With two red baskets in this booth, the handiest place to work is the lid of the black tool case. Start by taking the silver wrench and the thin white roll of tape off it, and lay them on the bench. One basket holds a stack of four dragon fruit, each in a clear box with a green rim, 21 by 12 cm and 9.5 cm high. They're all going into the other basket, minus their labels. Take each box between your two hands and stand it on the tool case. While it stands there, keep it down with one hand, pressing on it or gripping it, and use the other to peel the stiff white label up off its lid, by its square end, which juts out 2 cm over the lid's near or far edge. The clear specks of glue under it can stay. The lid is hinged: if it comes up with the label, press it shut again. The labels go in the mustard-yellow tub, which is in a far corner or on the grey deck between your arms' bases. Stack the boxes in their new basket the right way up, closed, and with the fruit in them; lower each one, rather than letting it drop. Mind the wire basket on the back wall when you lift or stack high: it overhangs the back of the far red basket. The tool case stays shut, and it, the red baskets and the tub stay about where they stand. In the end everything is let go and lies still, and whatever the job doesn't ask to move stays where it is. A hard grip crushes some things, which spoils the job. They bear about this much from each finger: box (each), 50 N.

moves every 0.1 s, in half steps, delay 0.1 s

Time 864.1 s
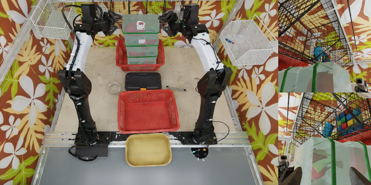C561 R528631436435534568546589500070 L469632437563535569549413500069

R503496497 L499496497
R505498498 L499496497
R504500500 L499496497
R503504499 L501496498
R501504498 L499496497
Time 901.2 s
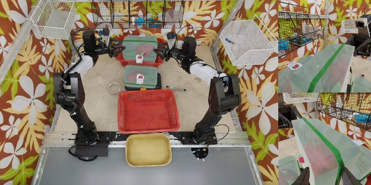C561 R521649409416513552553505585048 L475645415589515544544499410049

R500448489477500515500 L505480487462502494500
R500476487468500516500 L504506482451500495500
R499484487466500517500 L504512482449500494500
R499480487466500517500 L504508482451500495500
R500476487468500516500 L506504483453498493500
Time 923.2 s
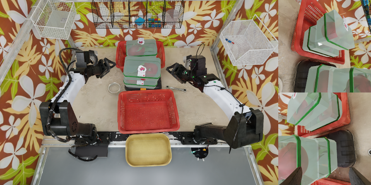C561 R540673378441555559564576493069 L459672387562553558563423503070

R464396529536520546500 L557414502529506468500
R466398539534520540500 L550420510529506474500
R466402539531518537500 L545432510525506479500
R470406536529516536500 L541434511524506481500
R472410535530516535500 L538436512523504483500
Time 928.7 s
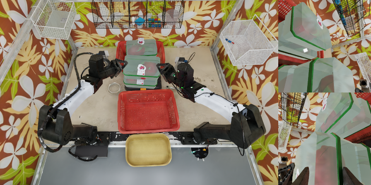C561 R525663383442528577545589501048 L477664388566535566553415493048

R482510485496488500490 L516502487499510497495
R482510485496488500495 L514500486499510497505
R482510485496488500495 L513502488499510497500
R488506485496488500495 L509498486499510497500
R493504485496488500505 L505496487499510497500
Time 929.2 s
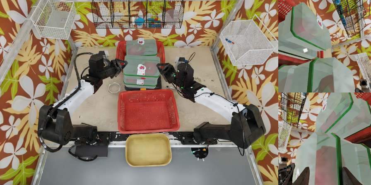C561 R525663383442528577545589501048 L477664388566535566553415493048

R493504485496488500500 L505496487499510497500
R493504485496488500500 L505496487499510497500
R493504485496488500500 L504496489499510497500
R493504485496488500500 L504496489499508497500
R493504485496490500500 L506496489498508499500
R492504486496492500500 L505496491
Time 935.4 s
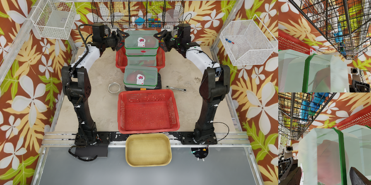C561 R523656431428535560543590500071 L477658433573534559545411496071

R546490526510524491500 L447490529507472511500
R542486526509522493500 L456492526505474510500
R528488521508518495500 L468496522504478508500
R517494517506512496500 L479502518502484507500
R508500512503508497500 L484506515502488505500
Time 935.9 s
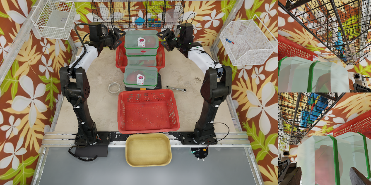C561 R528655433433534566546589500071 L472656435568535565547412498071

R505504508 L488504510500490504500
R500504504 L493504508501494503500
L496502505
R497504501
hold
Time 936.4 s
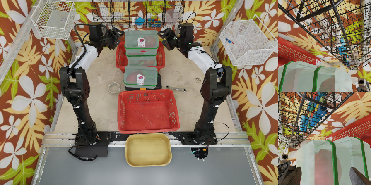C561 R529655434436534568547588500071 L470656436564536568549413500071

hold
R498504499
R498504499
R498504499
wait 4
R513492477 L489502477498506499500
R526482452498496499500 L477500453497510501500
R530482424497494501500 L468508431496512500500
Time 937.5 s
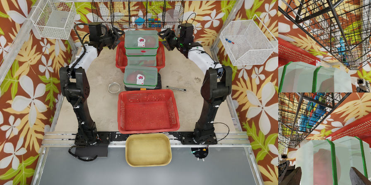C561 R530657432436536567547588498071 L468657435565536567549413499071

R531472409500490500500 L471512417496516500500
R523476402502488501500 L481518412496518500500
R511500406500486500500 L494534412493520502500
R504528410497488501500 L500548415491520501500
R500540415497488501500 L502554415491520501500
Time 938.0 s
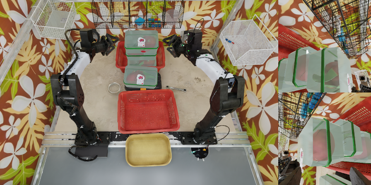C561 R536656415433537564547588498071 L462658420569537563550414495071

R498524442501490503500 L504542437494516500500
R496516447506490502500 L507542441494516500500
R492518446509490503500 L510544440496516500500
R491534433506490502500 L510556427496516500500
R493520450506492502500 L508540443496512499500
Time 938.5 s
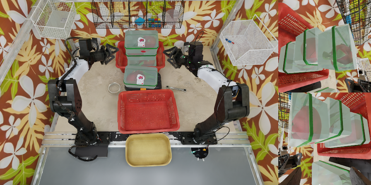C561 R537667402431540561547588496071 L462668408573540555551414495071

R488518453508492503500 L509538446498512499500
R483522449509490503500 L509540446500514500500
R480540433506490502500 L510554433498514499500
R484524451506490502500 L509542448496512499500
R483520455508492503500 L511540448496512499500
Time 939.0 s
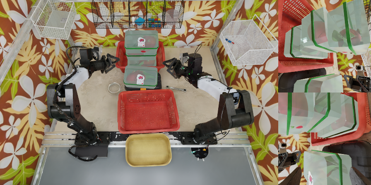C561 R536677391429541558547588496071 L463676398576541550551414493071

R484516458509492503500 L511534453498512499500
R482526451506492502500 L513540447496512499500
R486522458506494502500 L514538452496512499500
R487510472506496502500 L512530462496510499500
R484506481505496504500 L517524470499508497500
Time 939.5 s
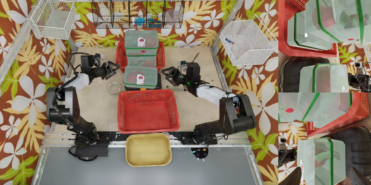C561 R535683383427540555547588499071 L464682391578542546551414491071

R481502489505498504500 L522520476499506497500
R479504492 L525520479497506497500
R481508493 L525518484494506498500
R483510494 L523518485494504498500
R485514494 L521522484492502497500
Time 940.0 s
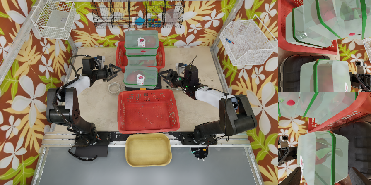C561 R531683381425537556546589503071 L467683390579540546551415487071

R485518494 L521526482490502498500
R486518497 L518524485490500498500
R490516498 L513520488490500498500
R496514499 L508522490490498498500
R498512499 L506522489489498500500
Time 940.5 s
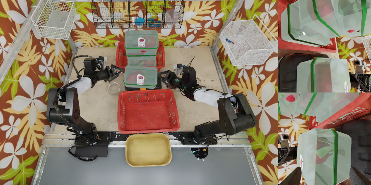C561 R529684381425536556546589504071 L469684389580539545550414486071

R497514497 L506522489489498500500
R497512497 L506522489489498500500
R497512497 L505518491489498500500
R498508499 L502512494494500500500
R500504500 L501506498
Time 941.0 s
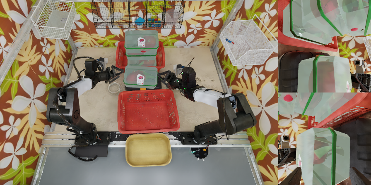C561 R529685380426537555546589502071 L469686388580540544550414488071

L501506498
L501506498
L501506498
L501506498
L501506498
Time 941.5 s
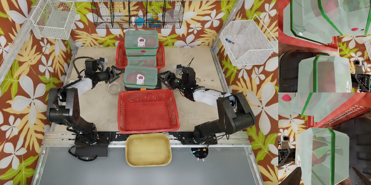C561 R529686380426537555546589501071 L469686388580541544550414489071

L501504498
L501504498
L501504498
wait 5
R496502511492486499500 L505502504496502500500
R491506524483474500500 L508506507489504500500
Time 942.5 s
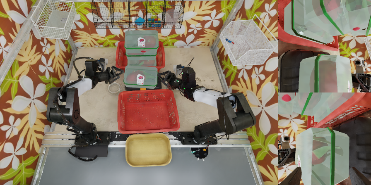C561 R529686380425538555546589501071 L469687387580541543550414490071

R475506523485476499500 L523506508491504501500
R466504511491482501500 L531496509
R464506489494486500500 L531488507
R463504491496490500500 L523486513
R471500498497494501500 L515488516506494500500
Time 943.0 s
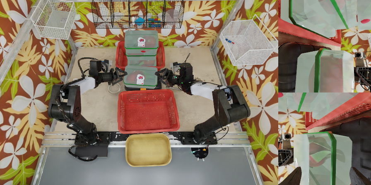C561 R525688383421541546546589500071 L475690386582544537550414494071

R477496504 L513488518506494500500
R481492510 L512492515504494500500
R482492513 L508496514504494500500
R485492512 L504496512504494501500
R488492510 L502498511
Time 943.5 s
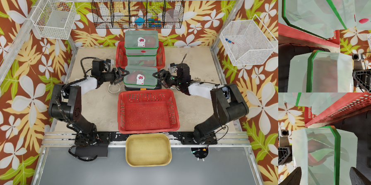C561 R522689383420541544546589500071 L478689387581544539550414494071

R492492510500500500495 L501496509503496499495
R492492510500500500495 L501494509503498499495
R493494508500500500490 L501494509504498500490
R493494508500500500490 L502492507504500500490
R494496504499498502490 L502492505504500500490
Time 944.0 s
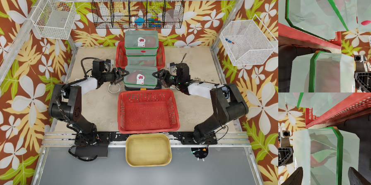C561 R522688384421541546546589500064 L477690388579545541551414494063

R492500497497496501490 L507494498501504498490
R491504495497496501490 L508496496499504497490
R492504493497494501490 L509496493499506497490
R492506488496494500490 L512498492497506497490
R492506488496494500495 L512498492497506497495
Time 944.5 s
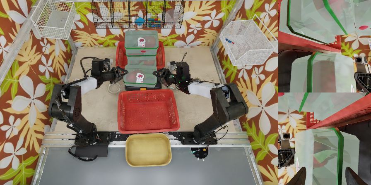C561 R522687386422540548546589500057 L476689389578544544551415493055

R490508488496494500490 L512500490497506497490
R490510486496492500490 L513500488497508497490
R490510486496494500495 L513500488497508497495
R488510485496492500495 L513500488497508497495
R494508483493492502490 L509498486496508499495
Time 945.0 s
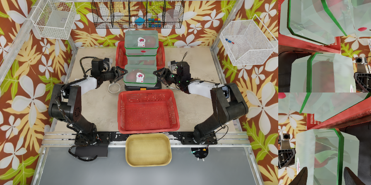C561 R522686386422540548546589500054 L476689390578544544552415493053

R500506483496492500495 L503496486496508499505
R500506483496492500495 L503496486497508497500
R498506482494492500495 L503496486497506497500
R498506482494494500505 L503496486495506496500
R498506482494494500500 L503496486495506496500
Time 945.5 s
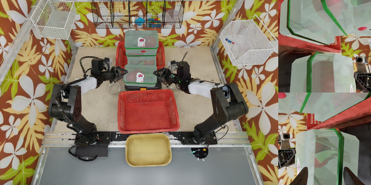C561 R522686386422540548546589501052 L476688390578544544552415493052

R498506482494494500500 L502496488495506496500
R498506482493494502500 L503496486495506496500
R498506482493494502500 L505498487497506497500
R498506482493494502500 L504498489497506497500
R498506482493494502500 L504498489497504497500
R498506482493494502500 L503498491
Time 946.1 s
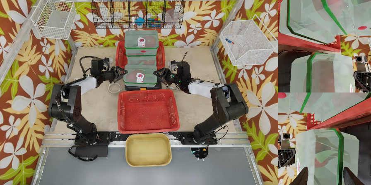C561 R522686386422540548546589501052 L476688389579544542551414493051

R498506482493494502500 L505498493
R497506484493494502500 L505498493
R497506484493494502500 L504498495501502498505
R498506482493494502500 L504498495
R497506484493494502500 L504498495
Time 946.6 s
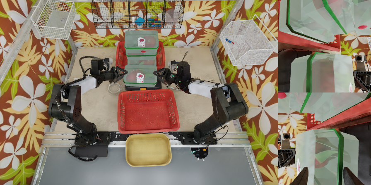C561 R522686386422540548546589501052 L476688389579544542551414494051

R497506484493494502500 L504498495
R496506482493494502500 L504498495
R497506484493494502500 L504498495
R498506482493494502500 L504498495
R497506484493494502500 L504498495
R498486482493494502500 L502478494
R500466483494494500500 L500458496
R502450488494494500500 L503440499
R503434492497492501505 L503424510505498498505
R507436509501488503500 L508426524511492498500
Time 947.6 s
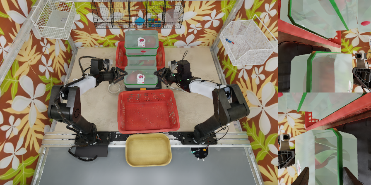C561 R523685385422545543548588494049 L476688385580548536551414501048

R513440522505486504500 L513432535518488498500
R516448532509484503500 L515440540520484497500
R516456538509482503500 L513448545522480499500
R509472533511486504505 L508462548525480501500
R506484524514490503500 L502474548527484502500
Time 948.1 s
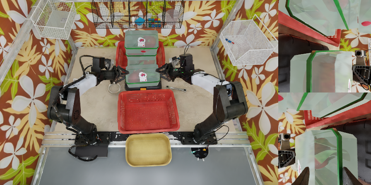C561 R526683389419548534549587493049 L479686385580548535548413510048

R501494515516494504500 L499486544529486502500
R500500513516496504500 L496492545531488503500
R500502513516498504500 L495492547531488503500
R500498511516498504500 L495490547531490503500
R499502508514498503500 L495494543528490504500
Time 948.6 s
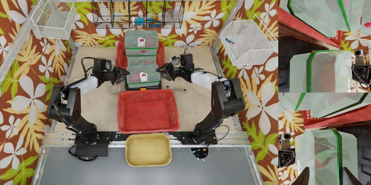C561 R527685390419547534548587496048 L480688385580547537547412509048

R498506506512498502500 L495498541526490505500
R499512504509498503500 L494504540524488505500
R497516503508498503500 L492510538521488506505
R496518500 L493512536519488505500
R496516499 L491510535517488506500
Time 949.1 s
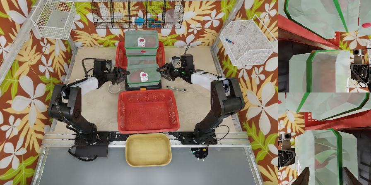C561 R527686392418544536547588500048 L480688387581544539546411504047

R496514494 L492510533515488506500
R496514494 L493508531512488507500
R496514494 L493508531512488507500
R496514494 L493508531512488507500
R496514494 L493508531512488507500
R496514494 L493508531512488507500
R496514494 L491510531512488507500
R496514494 L493508531512488507500
R496514494 L493508531512488507500
R496514494 L493508531512488507500
R496514492 L493508531512488507500
R496514494 L491508531512488507500
R496512494498500499514 L493508531512488507500
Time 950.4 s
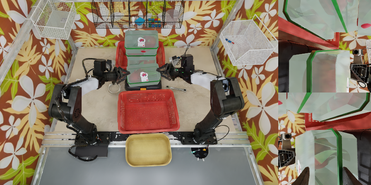C561 R527686392418544536547588501048 L480688387581544540546411504047

R496508494498500499505 L493508531512488507500
R498500493498500499520 L491508531512488507500
R504490495500500500514 L490508528512488509500
R510478497500500500517 L488508526510488508500
R519470501500500500508 L485508522507488509500
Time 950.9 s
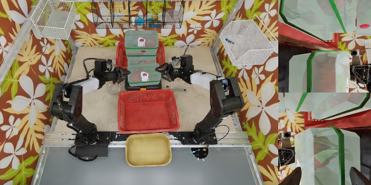C561 R526687391417544535547588499075 L481689388581542541545411501047

R533456504 L484508520507488509500
R547442511507502498500 L483508517505488508500
R545432510511500483496 L481508516504488508500
R543428512515500465500 L482508515504490508500
R536428507516498451494 L482508515502490507500
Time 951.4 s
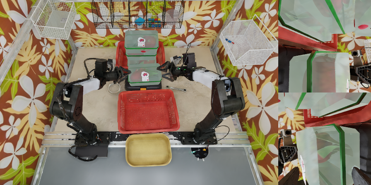C561 R530681391418548530550587497076 L481688389581541542545411499047

R539442499513500441500 L482508513502490507500
R544460491508500437495 L482508513502490507500
R551470489505502434500 L486508510502492507500
R555474489504502431500 L486508510502492507500
R557478491503502429500 L486508508500494506500
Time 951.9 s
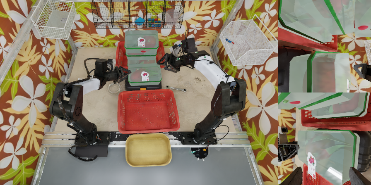C561 R530668391433568531572569507070 L481688389580541543546411499047

R557486491499502427495 L487508506500494506500
R558492492499504427495 L490508505499494504500
R552494485499504427494 L490508505499494504500
R546492479500504425500 L490508503499496504500
R522504470501504434500 L491508501
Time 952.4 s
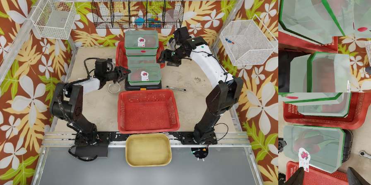C561 R530663390459587529591539511062 L481688390579542544547412498047

R503518463501504445500 L492508499
R495528462502508454500 L494508500
R488528470504512461500 L494508498
R482526479508514467500 L494508498494498500500
R477526481509516471500 L494508498494498500500
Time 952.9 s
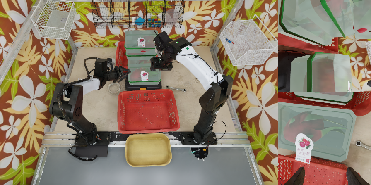C561 R518669379478594525597518518062 L480688390579542545548412497047

R493514495510516478500 L495508496494498500500
R492514497510516478500 L497506497
R494510500510516478500 L497506497
R488510498512514479500 L497506497
R489506496511512481500 L500506496494500498500
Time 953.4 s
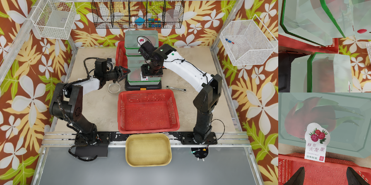C561 R508675372486596524598510517062 L480688391578542546549413497047

R502500505513514483500 L500506496494500498500
R513498516512514485495 L500506496494500498500
R518500520514512486495 L500506496494500498500
R522504521513512488500 L500506496494500498500
R521504518513510488500 L501506496494500498500
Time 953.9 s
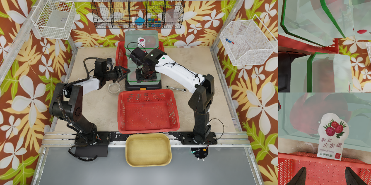C561 R503677369490596525598506516058 L480688391578542546549413497047

R520508520513510488500 L501506496494500498500
R520510520511510487500 L500506496494500498500
R518512521510508489500 L501506496494500498500
R521510523510508489500 L501506496494500498500
R523506525512508490500 L501506496494500498500
